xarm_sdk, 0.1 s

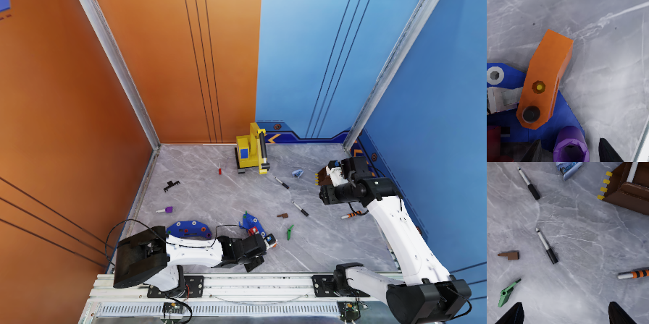R 267 -273 218, 47 6 -88, 14 -99 0, 68. L 107 -4 29, 24 -48 -85, -90 -44 -1, 48. Camera -128 55 874, 65 0 -76, 0 -100 0
right.set_servo_cartesian([267.1, -273.4, 218.2, 179.8, -28.1, 8.2])
right.set_gripper_position(604)
left.set_servo_cartesian([107.0, -3.9, 28.7, -179.5, -32.2, -64.3])
left.set_gripper_position(423)

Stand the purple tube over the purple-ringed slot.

right.set_servo_cartesian([267.3, -273.2, 218.2, 179.9, -28.2, 8.2])
right.set_gripper_position(609)
left.set_servo_cartesian([103.4, 5.5, 39.9, -179.4, -31.5, -64.4])
